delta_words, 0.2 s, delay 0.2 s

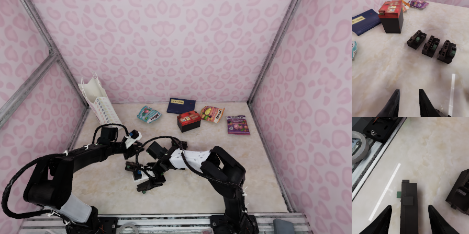R -147 828 290, -59 76 -28, -43 0 90, 58. L -192 788 461, 76 55 35, 42 -1 -91, 31. Camera 880, -1 76 65, 100 1 0

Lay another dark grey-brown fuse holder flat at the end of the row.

R right 4 down 13 away 1 tipnear 1 tipright 1 open 1 L right 0 open 1
